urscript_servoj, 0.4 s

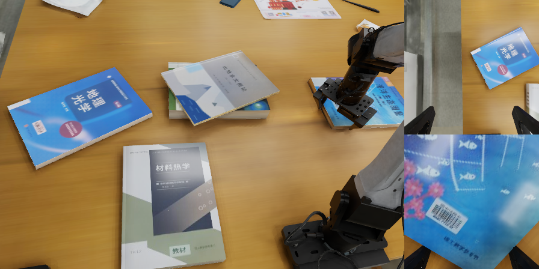R joints -24 104 58 -33 9 33, 305 -473 20, 11 -21 -97, -85 -53 2, 95. L joints 13 77 97 -82 7 12, 279 354 318, 47 -1 -88, -2 -100 0, 95. Camera -112 28 567, 58 -18 -80, -18 -98 9
servoj([-0.4203, 1.8227, 1.0185, -0.5765, 0.1502, 0.5703]) # right
rq_move(0) # right
servoj([0.2290, 1.3401, 1.6876, -1.4398, 0.1198, 0.2146]) # left
rq_move(0) # left

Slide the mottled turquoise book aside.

servoj([-0.4310, 1.9052, 1.1603, -0.5957, 0.1796, 0.6447]) # right
